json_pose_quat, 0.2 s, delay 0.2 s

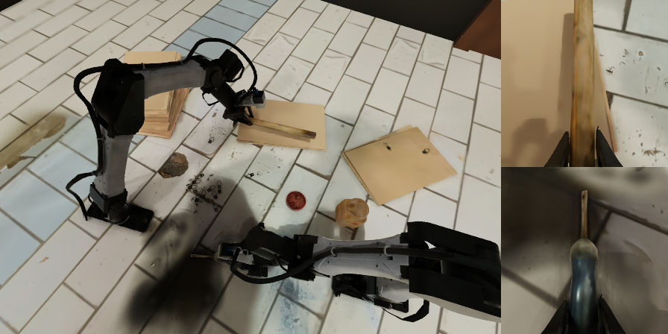R -25 -11 17, -16 64 -75, 97 23 0, 28. L 410 77 85, 3 -63 -77, -100 -2 -2, 23. Camera -95 -56 721, 45 11 -88, 27 -96 2
{"right": {"position": [-0.025, -0.011, 0.017], "rotation": [0.279, -0.579, -0.734, -0.219], "gripper": 0.028}, "left": {"position": [0.410, 0.077, 0.085], "rotation": [0.229, 0.671, -0.660, 0.248], "gripper": 0.023}}

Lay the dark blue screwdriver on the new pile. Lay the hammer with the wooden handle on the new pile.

{"right": {"position": [-0.025, -0.010, 0.031], "rotation": [0.282, -0.578, -0.733, -0.222], "gripper": 0.021}, "left": {"position": [0.515, 0.060, 0.054], "rotation": [0.204, 0.775, -0.528, 0.281], "gripper": 0.017}}
